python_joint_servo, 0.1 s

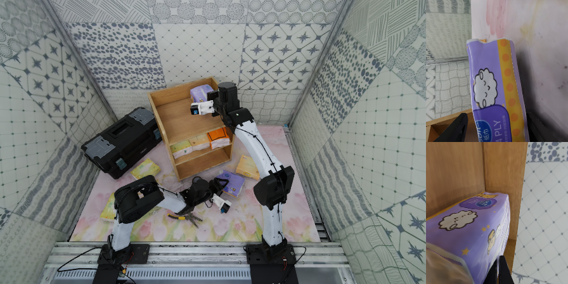R joints 25 116 128 -28 0 -90, 543 -50 390, 86 42 -29, 27 12 96, 0. L joints -57 119 49 47 -2 91, 285 -120 47, 53 -76 -38, -22 32 -92, 64. Camera -107 -65 881, 63 0 -78, 0 -100 0
right.servo_j([0.435, 2.027, 2.235, -0.494, -0.008, -1.574])
right.gripper.move(0.000)
left.servo_j([-0.991, 2.070, 0.852, 0.826, -0.036, 1.582])
left.gripper.move(0.064)

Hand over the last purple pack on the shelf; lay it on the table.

right.servo_j([0.432, 1.947, 2.094, -0.511, -0.017, -1.579])
left.servo_j([-0.983, 1.958, 0.754, 0.707, -0.008, 1.600])
left.gripper.move(0.065)
